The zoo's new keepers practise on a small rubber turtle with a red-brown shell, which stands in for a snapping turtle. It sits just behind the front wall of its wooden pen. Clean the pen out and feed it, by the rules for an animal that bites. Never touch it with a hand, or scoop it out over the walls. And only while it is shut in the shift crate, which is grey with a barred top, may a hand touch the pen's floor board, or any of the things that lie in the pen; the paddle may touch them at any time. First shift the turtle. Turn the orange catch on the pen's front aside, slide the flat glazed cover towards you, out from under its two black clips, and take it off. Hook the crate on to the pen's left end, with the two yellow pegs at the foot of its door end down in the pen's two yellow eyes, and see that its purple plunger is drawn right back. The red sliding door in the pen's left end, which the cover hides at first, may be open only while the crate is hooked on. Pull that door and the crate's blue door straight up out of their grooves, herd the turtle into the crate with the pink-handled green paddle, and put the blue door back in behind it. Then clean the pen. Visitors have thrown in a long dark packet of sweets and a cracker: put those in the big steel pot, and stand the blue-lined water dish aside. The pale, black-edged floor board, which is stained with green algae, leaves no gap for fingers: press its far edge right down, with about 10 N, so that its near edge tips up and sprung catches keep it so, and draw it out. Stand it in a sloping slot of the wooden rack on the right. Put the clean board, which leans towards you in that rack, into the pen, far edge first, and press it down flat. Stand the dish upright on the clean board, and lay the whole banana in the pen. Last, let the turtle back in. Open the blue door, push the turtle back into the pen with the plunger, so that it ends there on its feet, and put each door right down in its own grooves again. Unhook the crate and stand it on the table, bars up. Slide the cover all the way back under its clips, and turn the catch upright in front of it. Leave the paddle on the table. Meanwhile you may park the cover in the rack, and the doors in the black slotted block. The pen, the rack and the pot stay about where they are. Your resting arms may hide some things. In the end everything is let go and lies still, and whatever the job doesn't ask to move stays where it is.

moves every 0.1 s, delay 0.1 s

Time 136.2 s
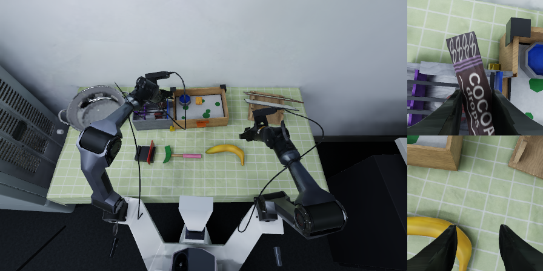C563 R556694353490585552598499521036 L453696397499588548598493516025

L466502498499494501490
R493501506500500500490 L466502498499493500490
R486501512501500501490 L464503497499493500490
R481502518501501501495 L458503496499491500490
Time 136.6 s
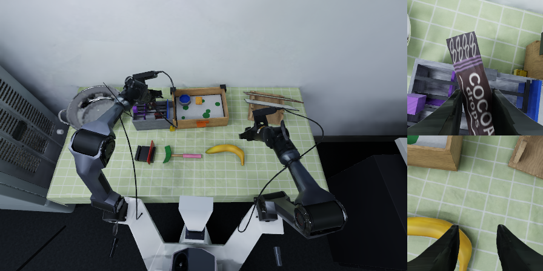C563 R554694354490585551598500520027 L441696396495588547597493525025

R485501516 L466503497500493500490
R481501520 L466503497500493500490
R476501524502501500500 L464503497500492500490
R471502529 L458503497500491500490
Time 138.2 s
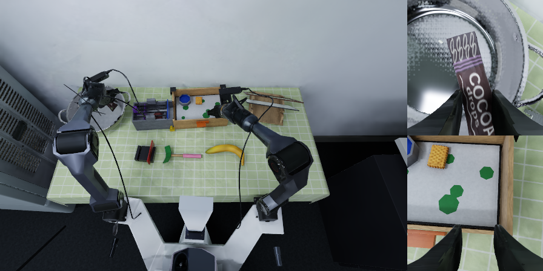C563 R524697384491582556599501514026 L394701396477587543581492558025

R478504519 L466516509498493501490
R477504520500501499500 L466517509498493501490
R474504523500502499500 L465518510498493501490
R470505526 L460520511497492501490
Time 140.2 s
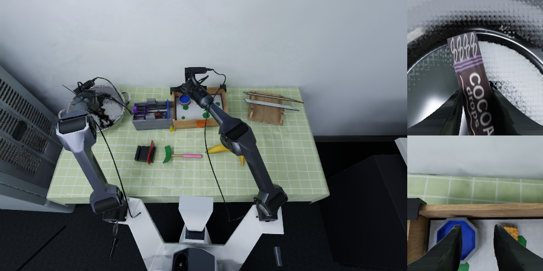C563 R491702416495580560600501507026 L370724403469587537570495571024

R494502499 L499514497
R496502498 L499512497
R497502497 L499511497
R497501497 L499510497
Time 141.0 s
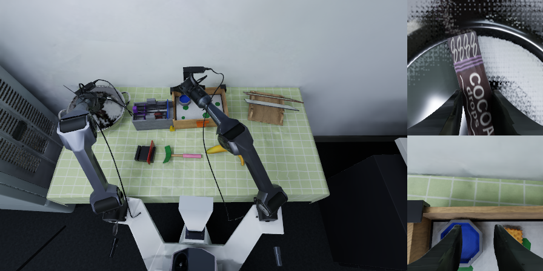C563 R490703416495580560600501507026 L370728403469588535570496572024

hold
hold
hold
L500500500500500500524
L500500500500500500524
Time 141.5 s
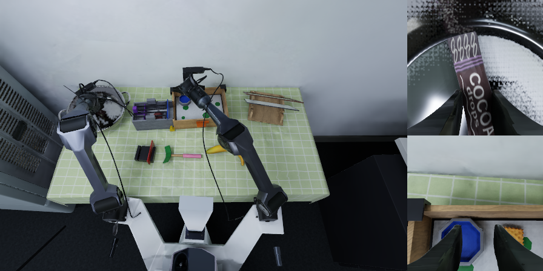C563 R490703416495580559600500508026 L370728403469588535570496572031

L500499500500500500516
L500498500
L500483499
L500469499
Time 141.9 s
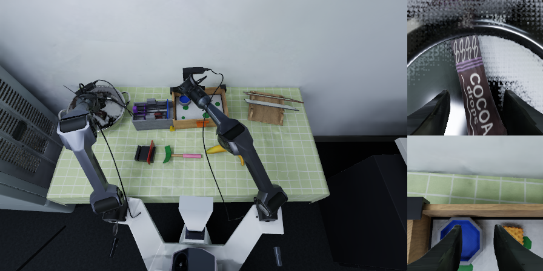C563 R490703416495581559600500508026 L370728402468588535570496572046

L500467499
L500458501
L500454500
L501457499
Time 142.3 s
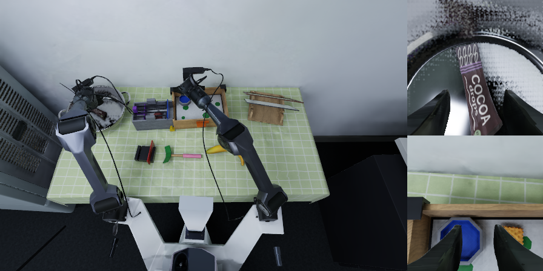C563 R490703416495581559600500508026 L370718402468588534570498572046

L507455497501503500500
L513454496502506500500
L511466497502506500500
L522471496503511500511
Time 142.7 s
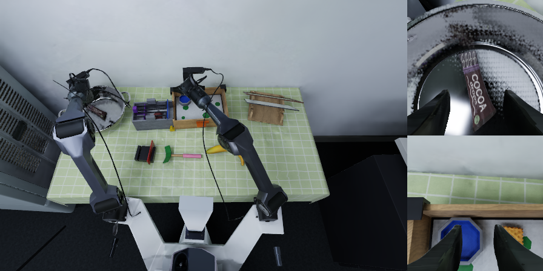C563 R490703416495580559600500508026 L371706401469588536572497569046

L533476494503517501511
L528482495503515501506
L533483497504517501500
L537483496505520501500
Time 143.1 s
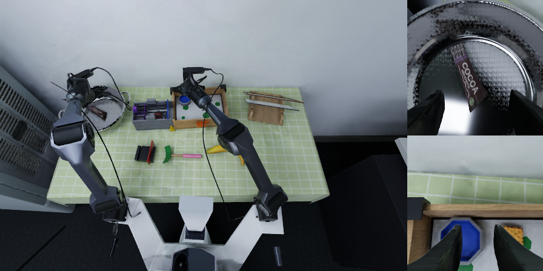C563 R490703416495580559600500508026 L379701399474587541582497557057

L531485496504516501500
L534484496505518501500
L538482495506519501500
L531485496505516501500
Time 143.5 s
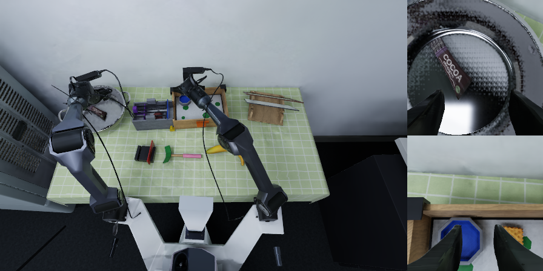C563 R490703416495580559600500508026 L389698396482586548592497540057

L534483496505517501500
L538483495505519501500
L531485496504516501500
R499514500 L534484496505518501500
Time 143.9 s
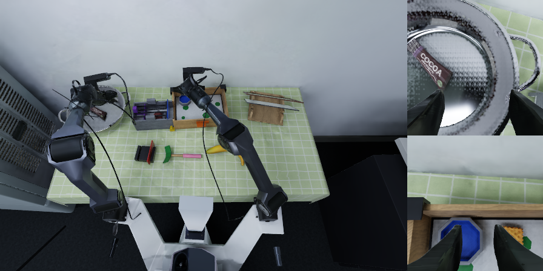C563 R490703416495580559600500508026 L399695393491584553598497521057

R499527501500501499500 L536483494505519501500
R499527502 L531485495505516501500
R499526503 L530485496505515501500
R499525502 L528487495504513501500
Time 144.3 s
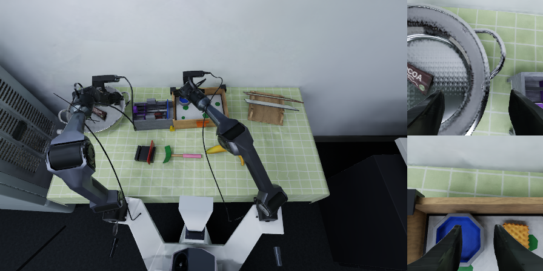C563 R489710416496581559600500507026 L408692391499583556600498504057

R499526502 L527487495504513501500
R500524502 L524488496504512500500
R500518502 L518490497503508500500
R500514502 L515491497502507499500
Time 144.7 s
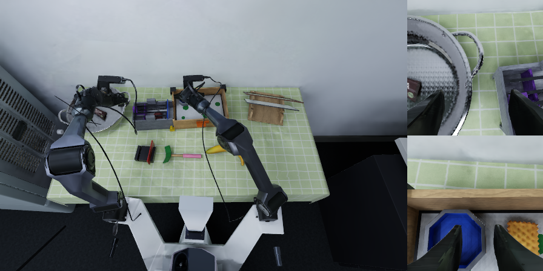C563 R489716416496581559600500507026 L414689390505581559600500491057

R500511502 L514492497502506499500
R500511502 L515493496502506499500
R500512501 L515493496502506499500
R501512501 L515493496501506499500
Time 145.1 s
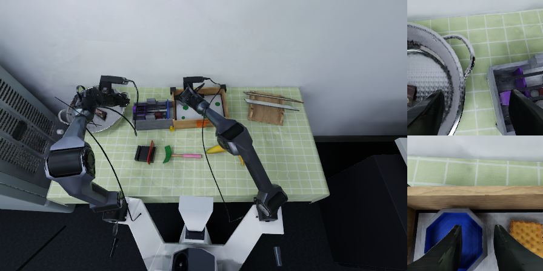C563 R489718416496580559600500507026 L417688389508580559599500487057

R501512501 L515492496501506499500
R500511501 L513493497501505499500
R501509501 L510493498501504499500
R501507501 L507494498501502499500
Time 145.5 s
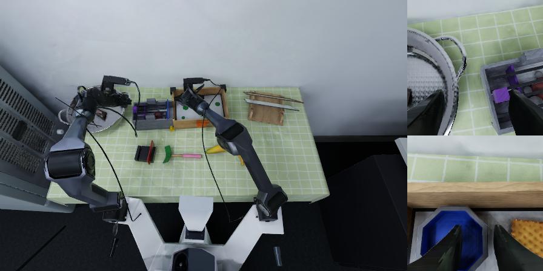C563 R489720416496580559600500507026 L419688389510580559598501482057

R501506501 L506494498
R501505501 L506494499
R501505501 L506495499
R500504501 L505496499
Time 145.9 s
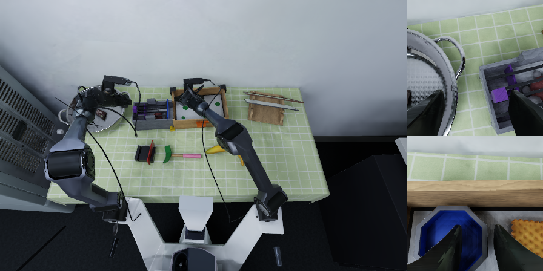C563 R489720416496580559600500507026 L420687389511580559598500482057

R500503501 L503497499
L502498500
hold
hold
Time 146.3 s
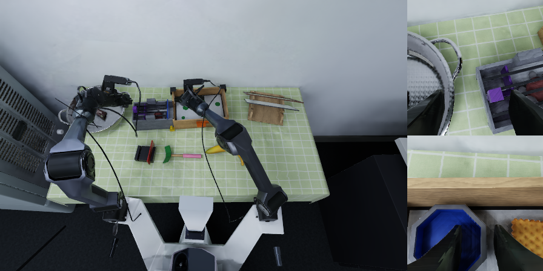C563 R490721416497581559600499507026 L421686388512580559598500481057

hold
hold
R500499500500500500474
R500499500500500500474
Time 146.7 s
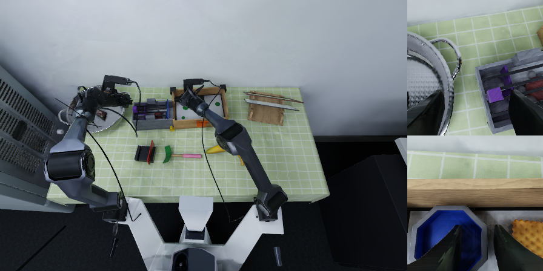C563 R489721416496580559600499507013 L421686388512580559598500481057

R500500499500500500488
R501500499500500500491
R500500499500500500491
R501500499500500500491
